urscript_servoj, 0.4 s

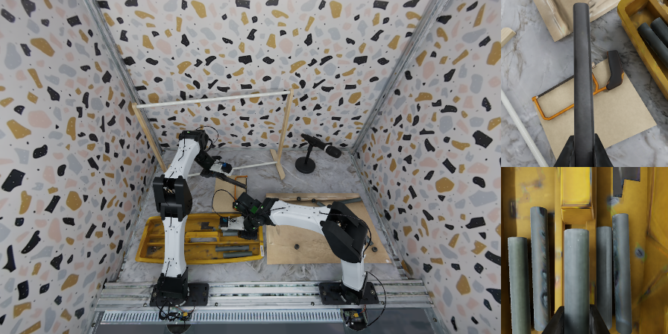R joints 57 114 79 -34 -14 -31, 211 91 63, 0 42 -91, 100 2 1, 19. L joints -6 134 131 -90 34 115, 427 170 157, -10 -56 -82, -88 44 -19, 14. Camera -125 66 894, 64 -2 -77, -1 -100 1
servoj([0.9915, 1.9828, 1.3792, -0.5973, -0.2427, -0.5441]) # right
rq_move(204) # right
servoj([-0.1108, 2.3450, 2.2821, -1.5686, 0.5939, 2.0148]) # left
rq_move(216) # left

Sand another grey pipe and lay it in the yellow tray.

servoj([0.9928, 2.0216, 1.3316, -0.5286, -0.2575, -0.5378]) # right
rq_move(253) # right
rq_move(255) # left
